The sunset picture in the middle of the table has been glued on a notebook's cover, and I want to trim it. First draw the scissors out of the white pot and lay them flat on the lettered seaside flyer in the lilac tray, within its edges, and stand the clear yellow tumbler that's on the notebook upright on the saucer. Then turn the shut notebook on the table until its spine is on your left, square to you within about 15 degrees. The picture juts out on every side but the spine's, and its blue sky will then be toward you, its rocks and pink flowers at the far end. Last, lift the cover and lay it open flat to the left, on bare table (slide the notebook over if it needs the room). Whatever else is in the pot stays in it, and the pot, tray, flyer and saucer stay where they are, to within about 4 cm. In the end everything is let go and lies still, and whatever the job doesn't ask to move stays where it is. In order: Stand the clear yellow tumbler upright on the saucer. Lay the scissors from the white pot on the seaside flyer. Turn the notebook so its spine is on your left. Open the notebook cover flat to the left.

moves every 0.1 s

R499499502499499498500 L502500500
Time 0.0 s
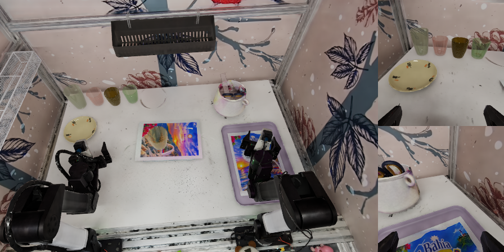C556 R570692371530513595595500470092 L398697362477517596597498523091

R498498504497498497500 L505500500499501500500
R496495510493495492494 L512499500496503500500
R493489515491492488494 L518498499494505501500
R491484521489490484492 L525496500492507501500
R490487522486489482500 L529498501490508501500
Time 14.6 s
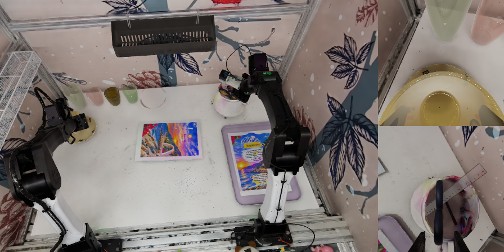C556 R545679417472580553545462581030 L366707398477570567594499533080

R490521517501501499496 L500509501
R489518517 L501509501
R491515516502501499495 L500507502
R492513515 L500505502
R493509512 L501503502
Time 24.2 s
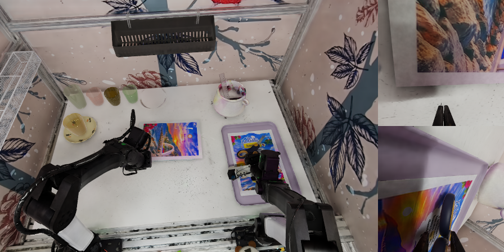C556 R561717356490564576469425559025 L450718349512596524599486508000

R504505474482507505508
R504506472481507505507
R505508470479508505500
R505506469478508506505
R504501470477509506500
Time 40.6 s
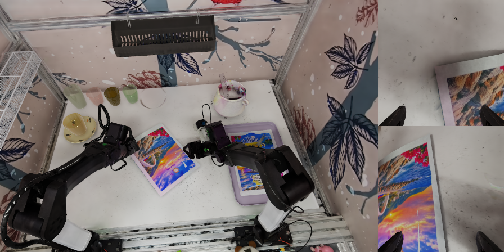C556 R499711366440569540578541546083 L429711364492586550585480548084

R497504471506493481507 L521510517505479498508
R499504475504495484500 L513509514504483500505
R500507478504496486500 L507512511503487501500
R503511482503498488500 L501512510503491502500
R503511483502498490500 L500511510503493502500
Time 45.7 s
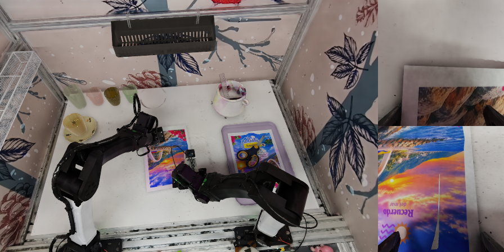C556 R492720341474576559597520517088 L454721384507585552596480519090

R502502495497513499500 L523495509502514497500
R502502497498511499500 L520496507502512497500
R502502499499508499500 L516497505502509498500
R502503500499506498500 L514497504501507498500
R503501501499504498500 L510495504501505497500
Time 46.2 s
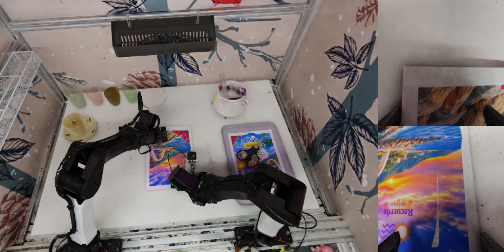C556 R492720339479577560597521507088 L458720386512585551598480510090

R505500502499503497500 L507494504501504497500
R509497503499502498500 L499490503502504497500
R514494504 L493484502502503497500
R518489511498500504500 L483475498502503497500
R520484519499498509500 L473465495502502497500
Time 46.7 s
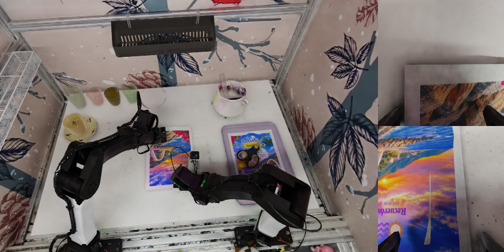C556 R497719340480578559597522504088 L456719385515586549598479507090

R514484520500498509500 L475465496503502498500
R505482523500495513490 L472465495503502499500
R500481526500493516490 L470472490502503500500
R502481526500493517494 L468478486500503501500
R501480527501493518492 L463480485501504502500
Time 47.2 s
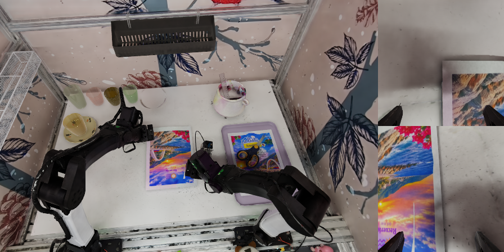C556 R504716348468577555593537502077 L444710382514585550598480508090

R496480525502491518492 L462480485502504502500
R496481526502491519500 L460482482502505502500
R496483526503492519493 L460482483502505502500
R494485526503491519493 L460482483503506503500
R494489525503491519500 L461483483503506503500
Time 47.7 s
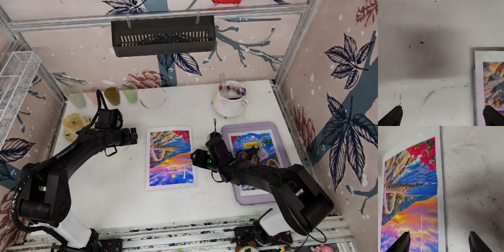C556 R506713357451571551583555503065 L427706375511586550599484506090

R493492525502491519493 L461484482503506503500
R492492525503492520493 L461483482503506503500
R491491525504492520500 L462484482502506503500
R491489527504492520493 L463484482502507503500
R492488528505493521493 L463485481502507503500
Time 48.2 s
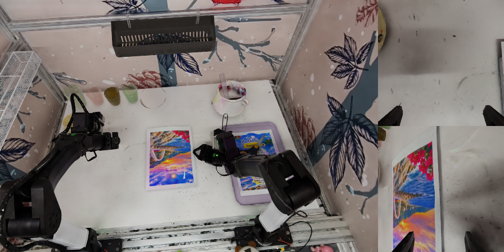C556 R507717363435562544570571502053 L410702368507587550599489504090

R492486531505493521500 L463486480502507503500
R492483529506494519500 L463486480502507503500
R494485525506495515500 L464486481502507504500
R495487520505496512500 L465486481502508504500
R496487517505497509500 L467486481502508503500
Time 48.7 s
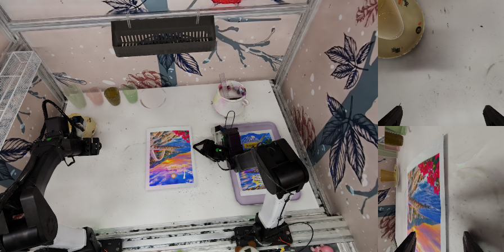C556 R505716369423550540556583504051 L393698360504587548600494502090

R497487515505498506500 L471486483503508503500
R498488513506498504500 L476485487503507502500
R499488513506499503500 L482484491504507502500
R499488514506499503500 L486483495505506502500
R500489514506499503500 L491483499506505501500
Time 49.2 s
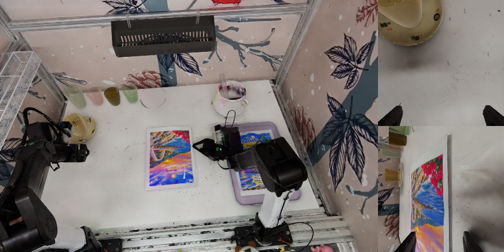C556 R505715370421547540553584505051 L383698354503589546600497499090

R500490512505499502500 L493482501506505501500
R499494507504499501500 L493481502506504501500
R499497502 L491481502506503501500
L491482501506503501500
L492484501506503500500
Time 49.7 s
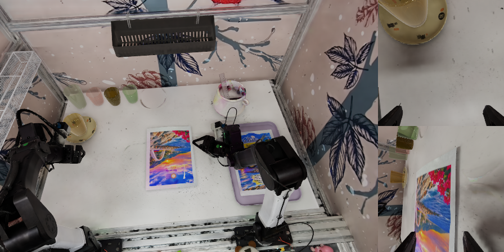C556 R504713372420544541551585509051 L380697353503589546600498497090

L492484501506503500500
L494484502506503500500
L496484503506502500500
L499485504506502500500
L499485505506502500500
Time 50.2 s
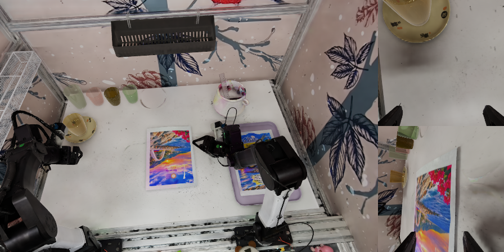C556 R504713372420544541552585509051 L378697352503589546600498496090

L499486505506502500500
L499485505506502500500
L499487504505501500500
L500490503504501500500
L500495502
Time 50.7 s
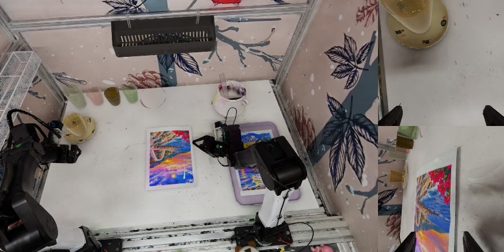C556 R504713372420544541552585509051 L378693353504586550600499494090

hold
hold
hold
R500502500
R499502500
R498505500
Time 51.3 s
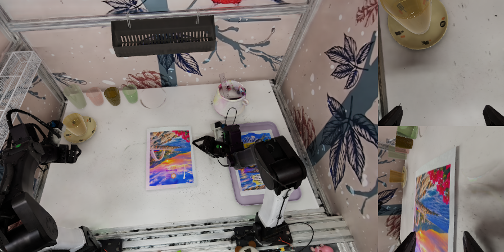C556 R504714372420544541552585509051 L378693353505586551600498494090

R498505501
R497506502
R496505503
R493503503
R489502502
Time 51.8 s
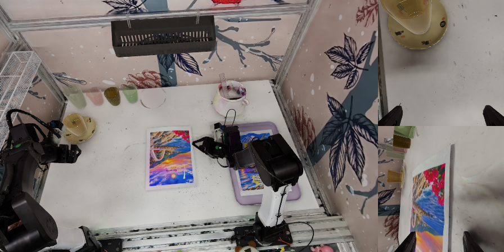C556 R504716372420544541552585509051 L378693353505586551600498494090

R486502500
R484503499
R484502500
R484502500
R486503500
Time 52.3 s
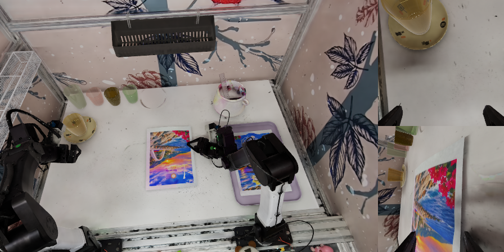C556 R498716372420544541552585511051 L378693353504586551600498494090

R487502500
R490503501
R492503501
R495501500
R497498499
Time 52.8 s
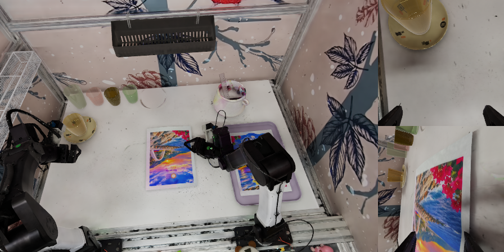C556 R495716372420544541552585510051 L378693353504586551600498494090

R498493497
R498487496
R496477493498503500500
R495467491499503500500
R491460486502504500500
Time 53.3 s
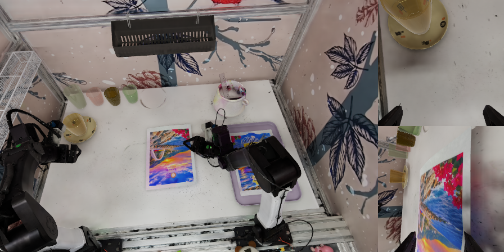C556 R494710371421544542552585509051 L378693353505586551600498494090

R491461482503504499500
R493473481502504498500
R497484483500504498500
R501496489498504498500
R503501493497504498500
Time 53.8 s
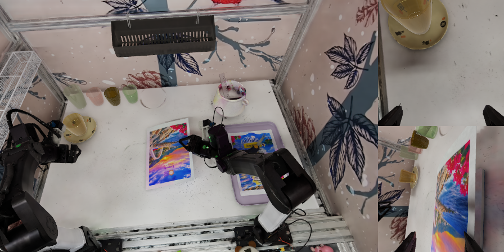C556 R491700367422543546553584512051 L378693353504586551600498494090

R503501495498503499500
R502499495
R501497495
R501497495
R500497496
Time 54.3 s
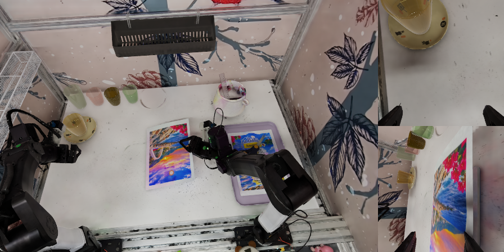C556 R491700366424544547554583510051 L378693353504586551600499494090

R500498497
hold
hold
hold
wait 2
R495492494502500499500
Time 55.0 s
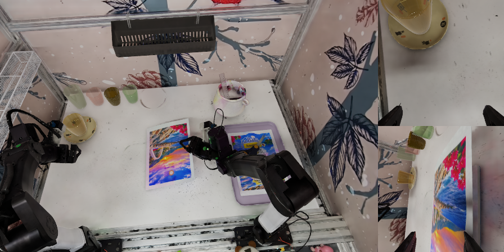C556 R491700365424544547554583510051 L378693353504586551600499494090

R491484488505501498500
R483472476509503495500
R479465470512505493500
R476466467513507489500
R477471470513510487500
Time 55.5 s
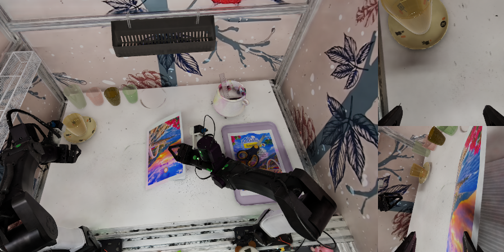C556 R481686350424540551557579523051 L378693353504586551600499494090

R480480478513511485500
R481480486514512484500
R484479493514511486500
R480480493514510485500
R476484493514508484500
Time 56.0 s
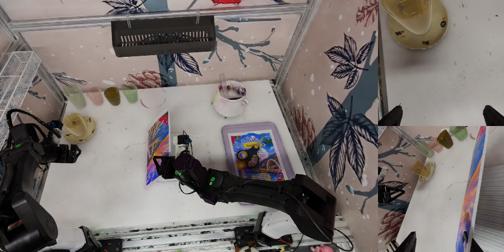C556 R469678339432540562568566532051 L378693353504586551600499494090

R475489494513507484500
R473494493513506482500
R472496494514506481500
R473496495513505482500
R471499496513503481500
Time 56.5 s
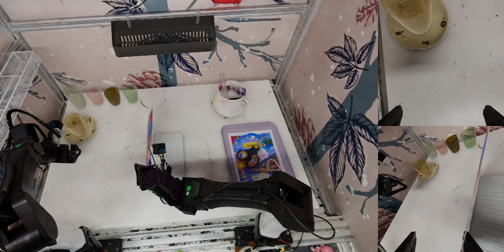C556 R456674331440541569578548540051 L378693353504586551600499494090

R470502497514501479500
R477504500512501483500
R476509500512498481500
R475512503513496479500
R468514505515494478500
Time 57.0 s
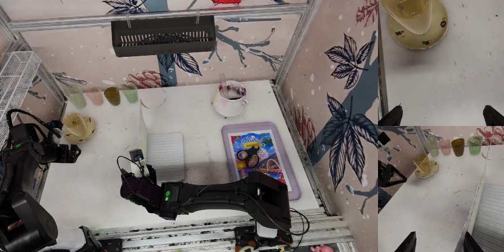C556 R444676329445541572583525549051 L378693353504586551600499494090

R467519504516492476500
R471523506516491475500
R472522508516490476500
R473521509515490477500
R473520510515490478500
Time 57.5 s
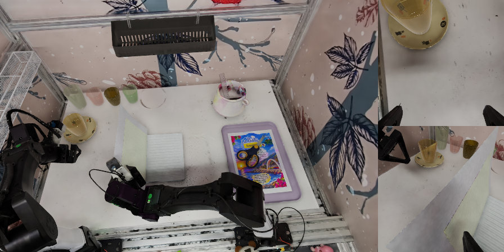C556 R434685329447544572578493562051 L378693353504586551600499494090

R473521510515489479500
R474523510515488478500
R475525510514488478500
R474526511514487479500
R475528510513487479500
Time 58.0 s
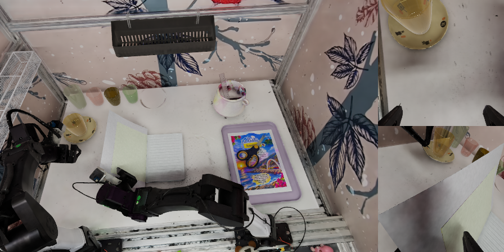C556 R426695330447546572562463569051 L378693353504586551600499494090

R475531509513487479500
R476535507513487479500
R477537507513487479500
R481538507512488479500
R483537507511488480500
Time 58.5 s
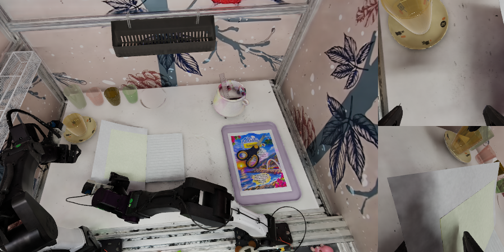C556 R419708330448549570537439570051 L378693353504586551600499494090

R487530507509490484500
R489524506507492487500
R493514504505495493500
R496508503502498498500
R502506498500501501500
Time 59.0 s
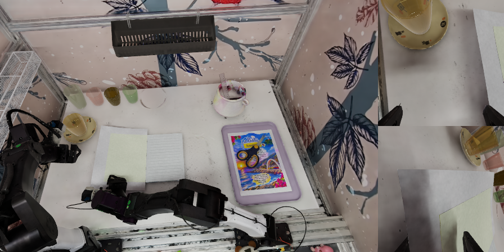C556 R417714330449551569523430568051 L378693353504586551600499494090

R506506492498502503500
R511506486497504505500
R512499482497505507500
R512490481497505509500
R513489483496506509500
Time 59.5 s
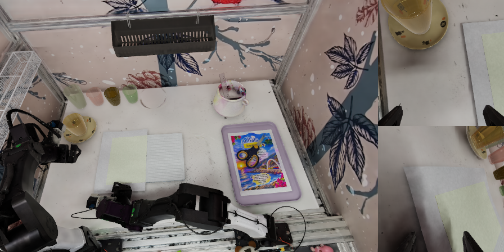C556 R422718323449553568525433570051 L378693353504586551600499494090

R517480489496507510500
R520471495496507510500
R525459500496508510509
R528452504497508510509
R531451505496507509512
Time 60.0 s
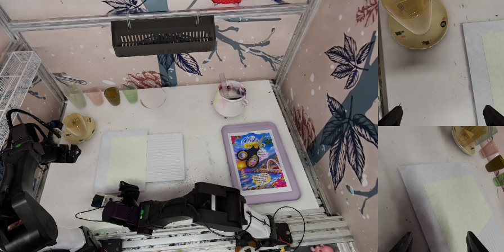C556 R431705320447551568536440572061 L378693353504586551600499494090

R534455505496507507507
R529467505496506505507
R525477506497506503500
R517492507498505500500
R511502506498504498500
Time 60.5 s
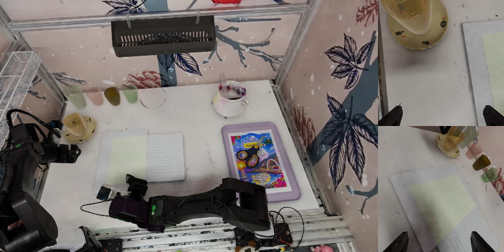C556 R439692320446549568543446573069 L378693353504586551600499494090

R508505507499503498500
R506504506499503498500
R505503506
R504502506
R503500506
